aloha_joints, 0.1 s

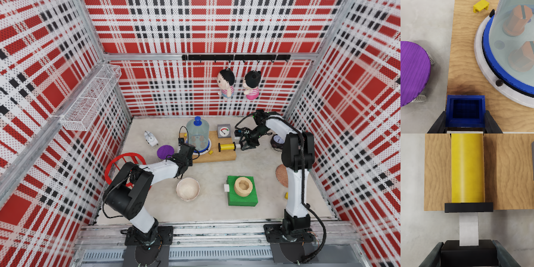R joints 6 129 110 -68 -30 -87, 436 -173 75, -2 50 -87, 100 6 2, 52. L joints -30 91 44 -2 -24 -25, 367 173 68, 72 6 -70, 8 -100 -1, 38. Camera -140 91 837, 66 -2 -75, -2 -100 1
[-0.523, 1.581, 0.766, -0.043, -0.427, -0.437, 0.41, 0.103, 2.246, 1.914, -1.187, -0.524, -1.524, 0.56]

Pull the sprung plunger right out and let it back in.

[-0.546, 1.546, 0.740, -0.085, -0.447, -0.492, 0.28, 0.106, 2.237, 1.898, -1.204, -0.518, -1.554, 0.42]
